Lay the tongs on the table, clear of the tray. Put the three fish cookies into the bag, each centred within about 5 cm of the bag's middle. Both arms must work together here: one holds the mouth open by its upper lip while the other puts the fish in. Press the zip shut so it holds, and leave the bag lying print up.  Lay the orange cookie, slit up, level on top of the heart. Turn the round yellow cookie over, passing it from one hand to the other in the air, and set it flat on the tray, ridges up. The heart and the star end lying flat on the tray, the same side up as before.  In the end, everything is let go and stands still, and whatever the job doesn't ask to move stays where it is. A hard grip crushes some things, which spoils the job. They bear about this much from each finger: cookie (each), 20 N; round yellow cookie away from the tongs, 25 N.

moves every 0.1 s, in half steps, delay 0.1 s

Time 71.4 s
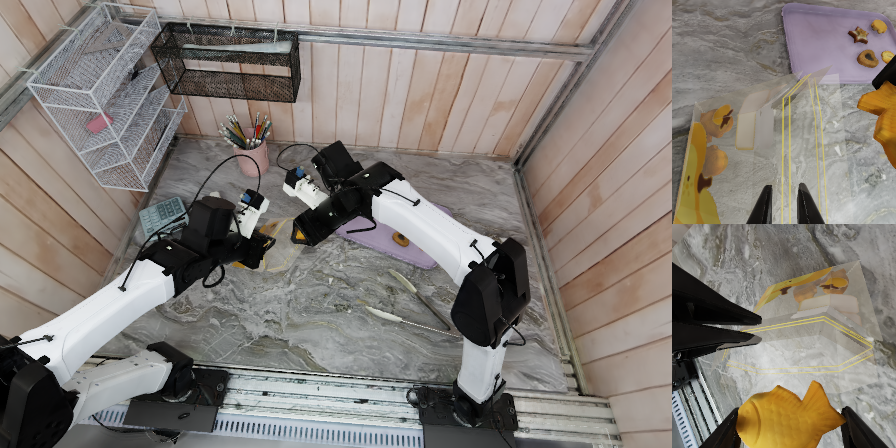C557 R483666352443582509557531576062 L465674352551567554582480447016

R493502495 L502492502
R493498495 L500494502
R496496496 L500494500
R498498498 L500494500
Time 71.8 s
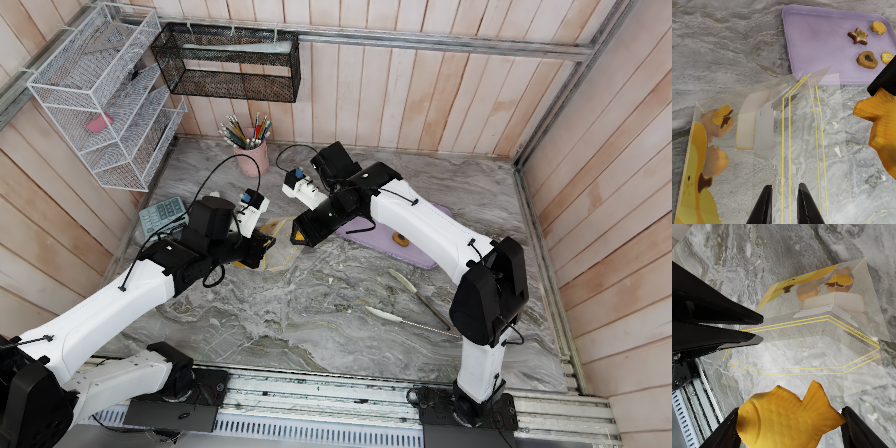C557 R483667352442581507556533576062 L465674352551566555582480447016

L502494500
L502496500
hold
L500496502
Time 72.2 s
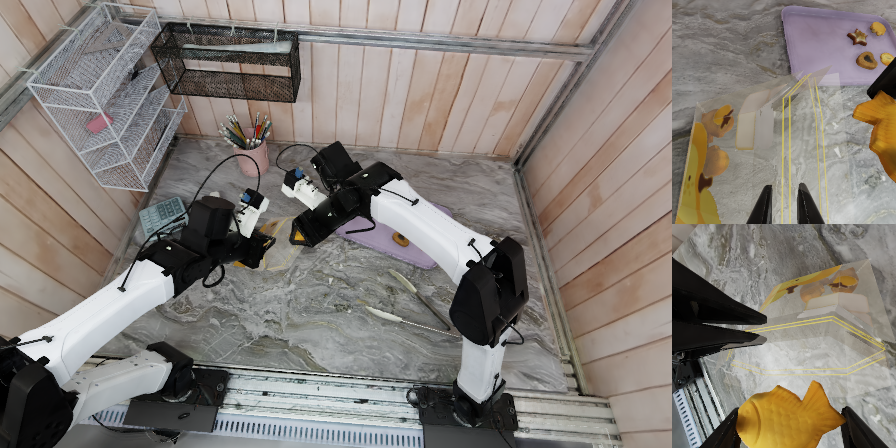C557 R482666352441581507555534576062 L465673352551566555582480447016

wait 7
R489512507
R479524512
R473538517504498500500
R472542519506498499500
R475540510510498499500
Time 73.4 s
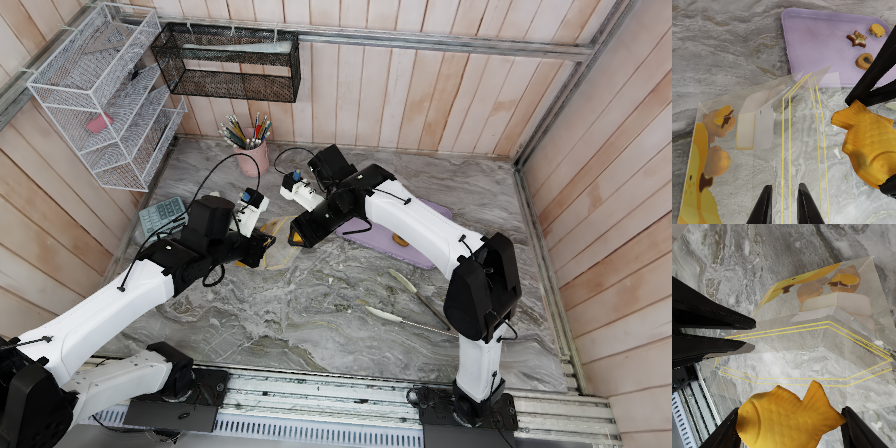C557 R481671353442581506555534576062 L466673353552566555582480447016

R482544504512498497500
R484548501512500495500
R482546506514502495500
R475538512516506495500
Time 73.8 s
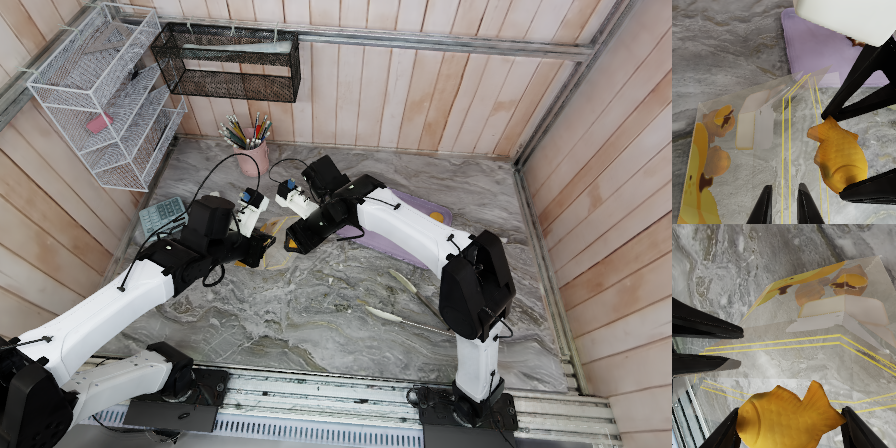C557 R478677353443582507555531578062 L466673353551566555582480447016

R473540513513508493500
R483532512509508493500
R495526511505508493500
R503518510503508494509
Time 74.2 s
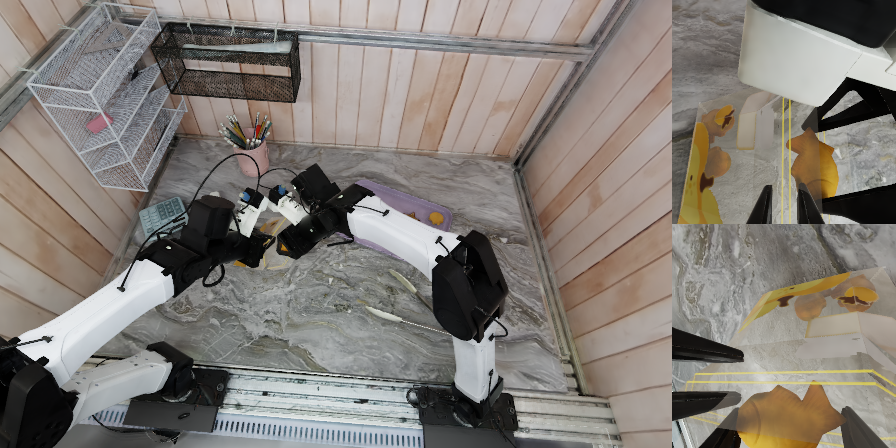C557 R474680354443582512555526579062 L465673353551566555583480447016

R505516508503506494500
R507516507503506494514
R507516507504504496511
R520500502499504492507
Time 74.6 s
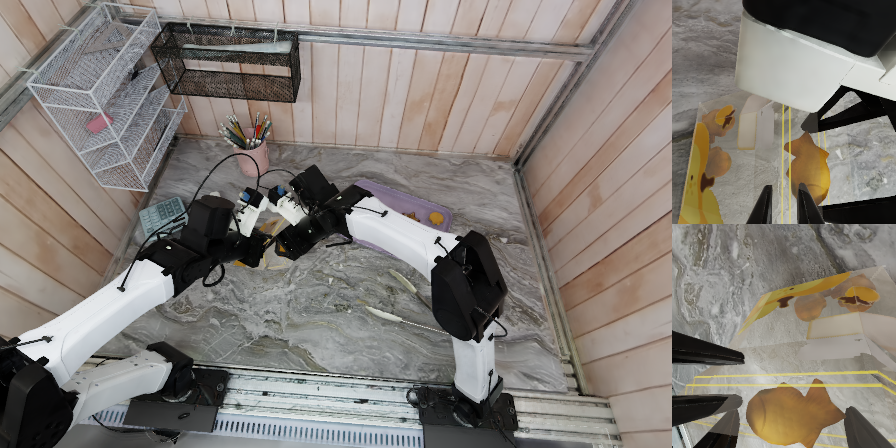C557 R473681353444582513556526579074 L465673353550566556583481448016

R538484500495504490500 L502502496
R556464497493504489500 L502502496
R570446495491502487500 L502502498
R593428503500494498500
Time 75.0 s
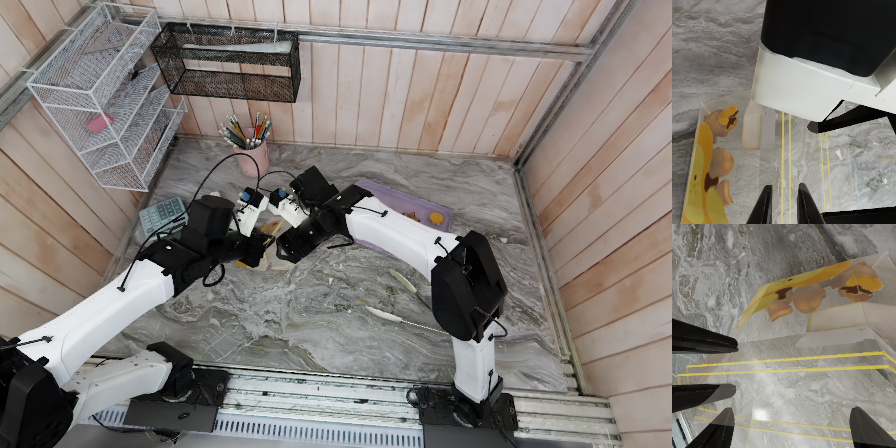C557 R477681352448585510558527577074 L465673353551565556583480447016

R612410512509486509500 L500504496
R643426521511494507500 L500504496
R661454529508502497500 L497506494
R663500525496514482495 L498506496
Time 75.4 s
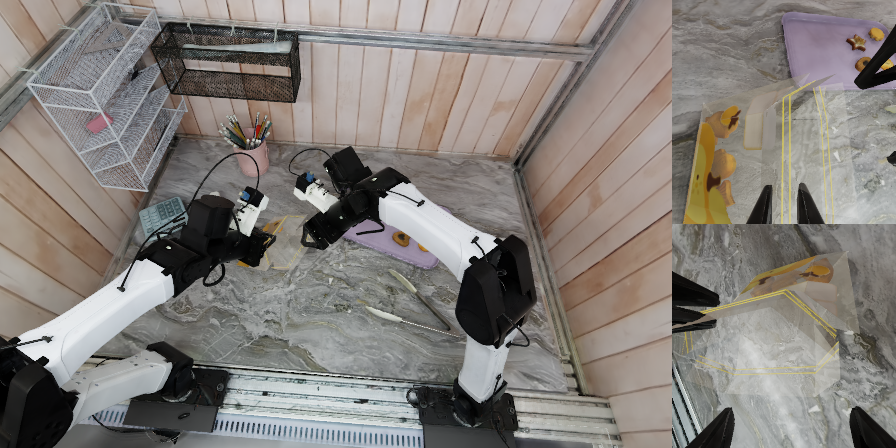C557 R493672357446583513558526577074 L466672353552565556582480447016

R650526512487518473495 L498504496
R647538504483524467495 L498518498503500512490
R653540508483528465495 L496530498508498523490
R660544513481532464495 L494554501518496544490
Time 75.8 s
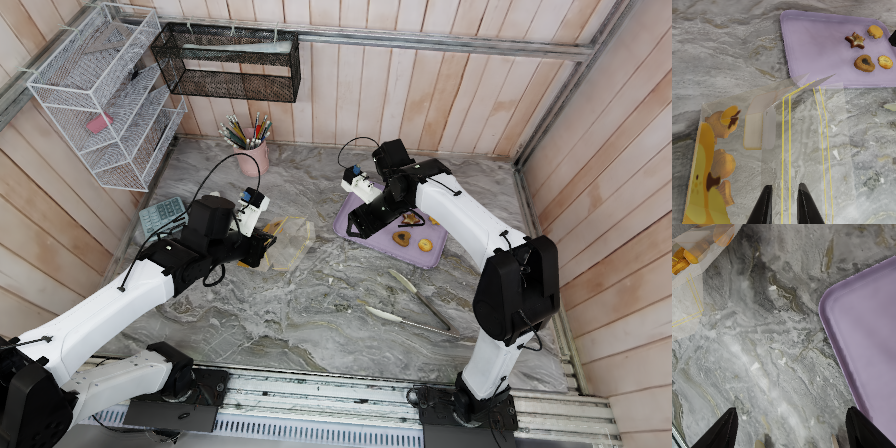C557 R521678365461591516574521564067 L467673352551566555582482445016

R662548515478534462495 L490576503526494560490
R658556515476534462495 L481582510535490573490
R656556516476534462495 L470574519544486580490
R636550517481530466495 L464554525552484582490
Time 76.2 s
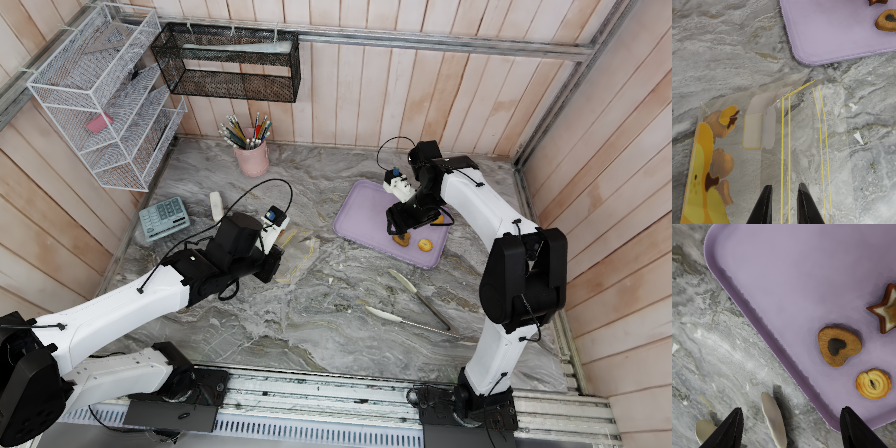C557 R547688370482598513589511544060 L469684349533572561580513441016

R620546517483528467495 L465540529558484581490
R577548507488516479495 L465526529557484573490
R542550498493508489495 L462514528554484565490
R514528495 L464502523552486559490
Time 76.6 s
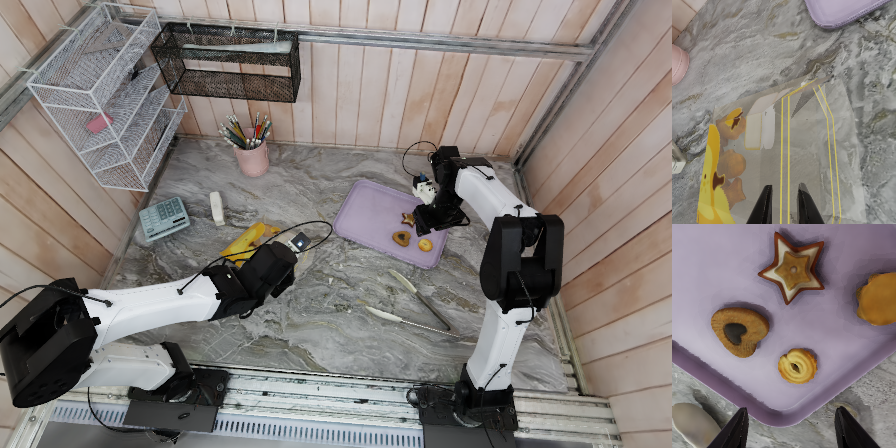C557 R563696373496600508595501532055 L469691350512566574568549446016

R501512494 L468498521549486556490
R498500496 L469496517543488550490
R497498492 L471494513538488545490
R497498488 L471488511531488531490
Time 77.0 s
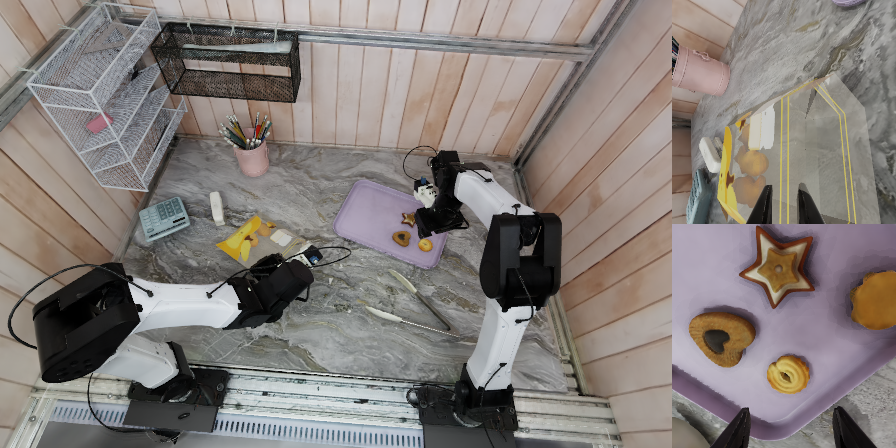C557 R564699373498600509595499532053 L468693352497552586553574458016

R497498488 L474488506522488520490
R497496490 L474488506517490512490
R497496490 L476494502513490509490
R497496492 L478498502511492507490
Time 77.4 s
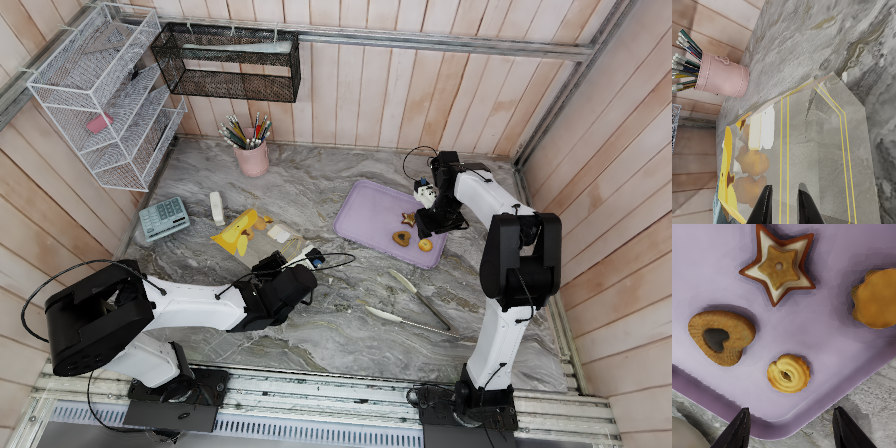C557 R564699373498600508595499532053 L467692353492544589547581464016

R497496494 L478500500509492507490
R498496498 L482502500507492507490
R498496500 L488500501505494506490
R498496502 L494500501
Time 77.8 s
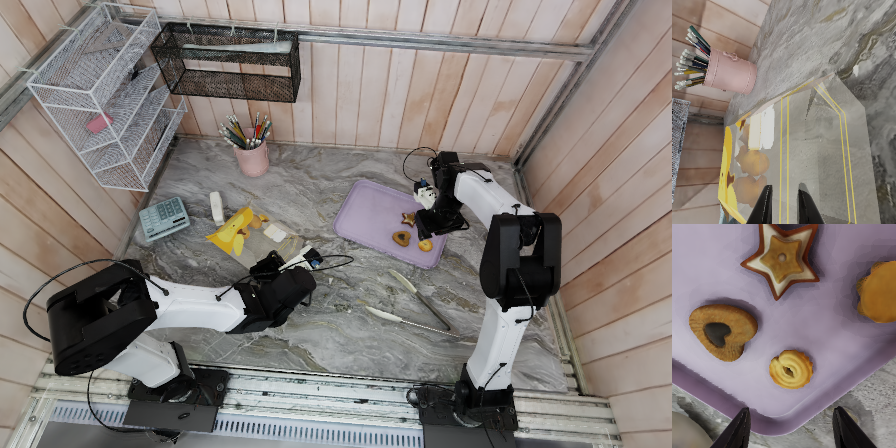C557 R564699372497600506595500532053 L465692353488541590545583468016

R498496502
R500496502
R500496502
R500496502
